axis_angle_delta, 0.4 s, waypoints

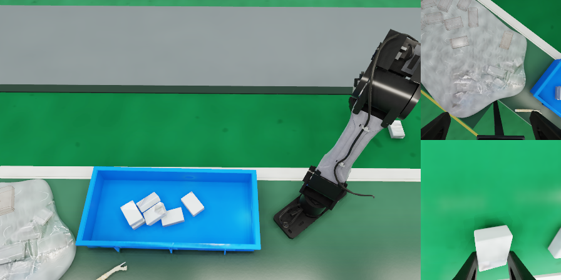R 74 -593 24, -17 0 -99, -59 -80 10, 35. L 275 354 295, 44 0 -90, 1 -100 0, 92. Camera -88 72 800, 42 -32 -85, -60 -80 0

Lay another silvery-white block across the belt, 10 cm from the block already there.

right position: 0.0 0.0 0.0; rotation: -0.78 0.46 -0.42 0.1; gripper: 5.2
left position: 0.0 0.0 0.0
